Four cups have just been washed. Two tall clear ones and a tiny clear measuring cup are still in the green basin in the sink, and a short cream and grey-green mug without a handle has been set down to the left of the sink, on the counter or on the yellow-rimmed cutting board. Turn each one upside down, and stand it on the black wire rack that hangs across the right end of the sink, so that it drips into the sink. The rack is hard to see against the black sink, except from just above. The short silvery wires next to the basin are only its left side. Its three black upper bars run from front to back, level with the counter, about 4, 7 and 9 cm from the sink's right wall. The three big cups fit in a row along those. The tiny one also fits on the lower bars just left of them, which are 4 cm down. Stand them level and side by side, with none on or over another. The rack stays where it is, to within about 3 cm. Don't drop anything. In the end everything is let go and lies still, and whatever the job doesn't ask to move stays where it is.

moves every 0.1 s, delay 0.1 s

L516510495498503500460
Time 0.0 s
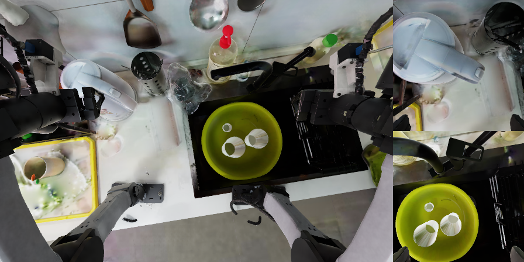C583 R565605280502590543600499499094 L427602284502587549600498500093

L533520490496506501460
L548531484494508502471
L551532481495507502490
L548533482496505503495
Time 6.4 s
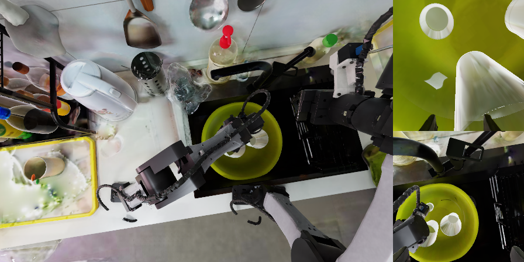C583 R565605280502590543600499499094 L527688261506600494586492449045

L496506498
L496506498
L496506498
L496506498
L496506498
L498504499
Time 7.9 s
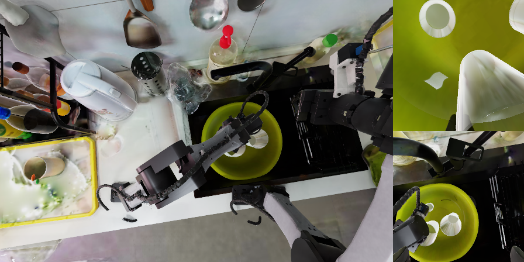C583 R565605280502590543600499499094 L526689261506600494586492449007

L499500500500500500494
R494505499498505506500
R487510498496510513500
R481514497493514518500 L500487500
R476516496491516522500 L500474500
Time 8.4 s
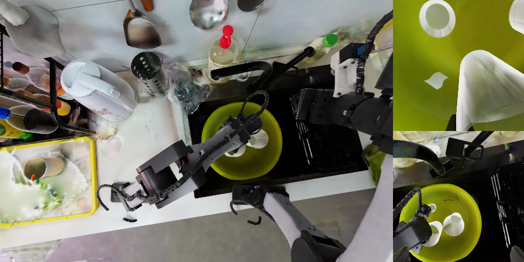C583 R565605280500590543600503493094 L526689261506600494586492449007

R472517495489517523500 L500454500
R470517493488517524500 L502434501
R469516492487518524500 L500416502501501492494
R468514492487518524500 L494407502502502486494
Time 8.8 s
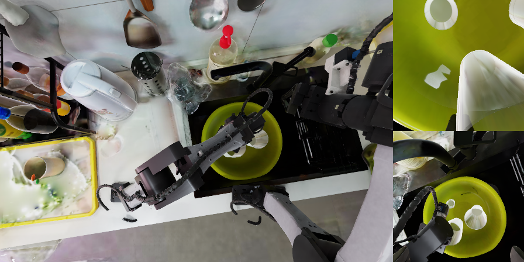C583 R559609279489592537595520477094 L526682261503600492586493450007

R467512492486518524500 L483413499502503480494
R466511492485518524500 L476424499502503477494
R465510492485518524500 L470440499501504476494
R465509491484518524500 L475447501503505474494
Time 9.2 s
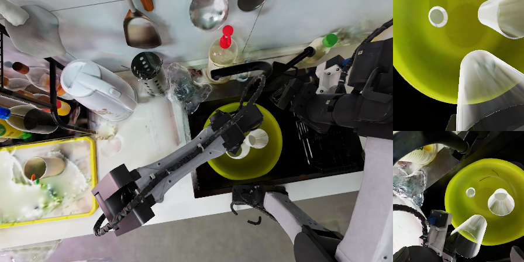C583 R551612278477592530584535458094 L521659260521598494583479449007

R464507491483518524500 L480450504505505471494
R464505491483518524500 L482450506507505469494
R464504491482517524500 L483451510508505468494
R465502490482517524500 L483452512510505468494
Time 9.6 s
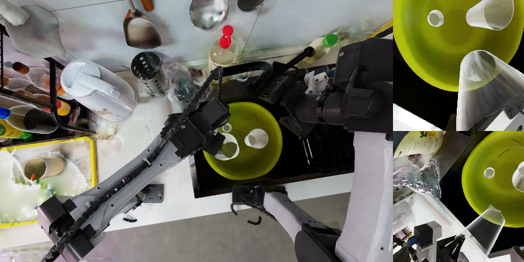C583 R542613277463590524567544440094 L510647260542591496577462449007

R466500491481516523500 L483455515510505468494
R466499490481515523500 L483456516511505467494
R467497490480515524500 L483457519511505467494
R468497489480515524500 L484457519512506467494
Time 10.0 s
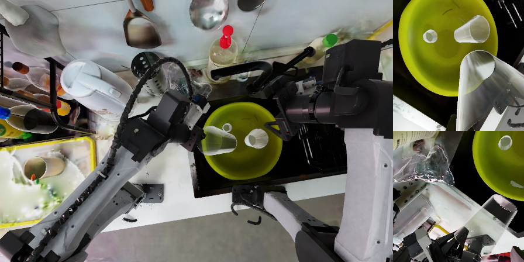C583 R534613276449584519548546425094 L500639264564577502567446450007

R470495490480515524500 L484457519512506466494
R471493490480514524500 L484458518513507466494
R474491491481512522500 L485459515513507468494
R476490491482511521500 L487459512514507470494
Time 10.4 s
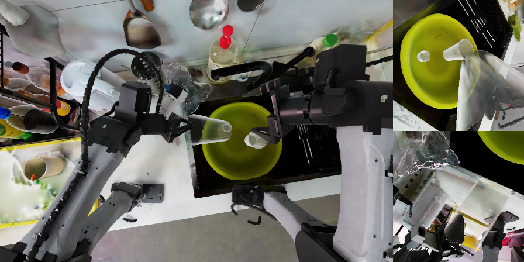C583 R527612274436575514527539412094 L491633272582557508553432450007

R479491492484509518500 L490463508514507474494
R482492492486507516500 L492468506512507478494
R485492493488506513500 L493473505511506482494
R487493493490504511500 L494477504510505484494
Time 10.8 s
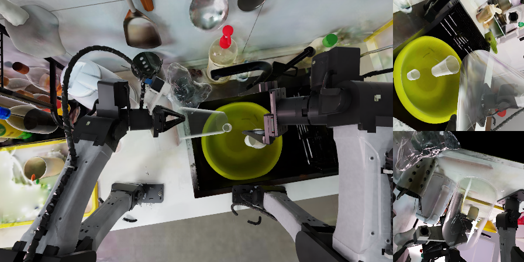C583 R523610274427568512513531406094 L486626276591539511538426445007

R489495493492502509500 L497479502510504488494
R491496493494501507500 L499482500509504491494
R492497493495500505500 L501484499508504493494
R493497493496500504500 L500486499507503494494
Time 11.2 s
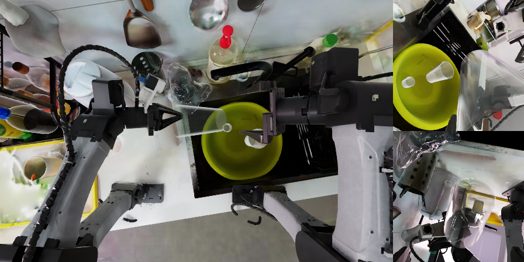C583 R522609274424564512508527404094 L485624277594532510532425443007

R494497493497499504500 L500486500507502495494
R494497493497499504500 L500487500507502495494
R494497493497499504500 L499487500507502496494
R494498493497499504500 L499487500506502496494
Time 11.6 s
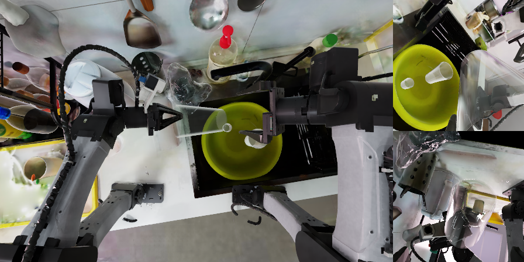C583 R522609274424564512508527404094 L485624277595531510531425442007

R494498493497499503500 L500487499506502496494
R494498493497499503500 L499487499506502496494
R494497493497499503500 L499487499506502496494
R494497493497499503500 L499487499505502496494
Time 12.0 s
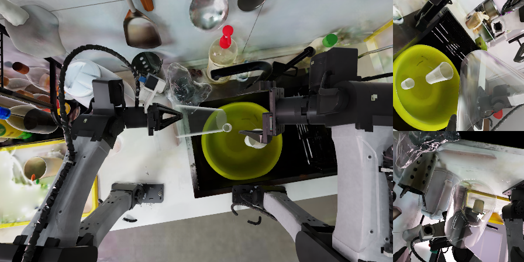C583 R522609274424564512508527404094 L485624277595531510531425441007

R494497493497499503500 L499487500505502496494
R494497493497499503500 L499487500505502495494
R495497493497499503500 L500486500505502495494
R495497493497499503500 L500485500506502495494
